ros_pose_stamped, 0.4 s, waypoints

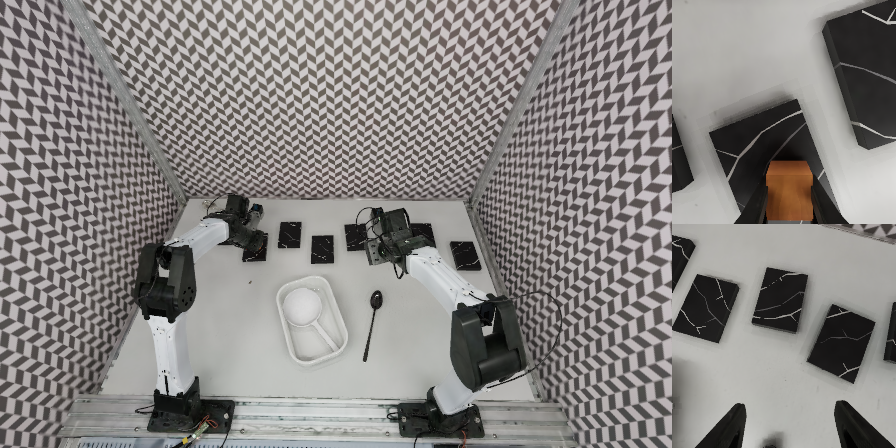R 416 -172 144, 58 18 -80, 31 -95 1, 63. L 503 231 39, 40 -13 -91, -29 -96 1, 28. Camera -104 -59 890, 63 2 -78, 2 -100 -1
right_pose: {position: {x: 0.4159, y: -0.1718, z: 0.1438}, orientation: {x: -0.937, y: -0.147, z: -0.315, w: 0.046}}
right_gripper: {position: 0.0629}
left_pose: {position: {x: 0.5035, y: 0.2309, z: 0.0386}, orientation: {x: 0.966, y: -0.140, z: 0.214, w: 0.036}}
left_gripper: {position: 0.0285}

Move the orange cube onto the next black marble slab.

right_pose: {position: {x: 0.4159, y: -0.1717, z: 0.1440}, orientation: {x: -0.937, y: -0.149, z: -0.313, w: 0.049}}
right_gripper: {position: 0.0639}
left_pose: {position: {x: 0.5041, y: 0.2381, z: 0.0445}, orientation: {x: 0.962, y: -0.125, z: 0.240, w: 0.032}}
left_gripper: {position: 0.0000}
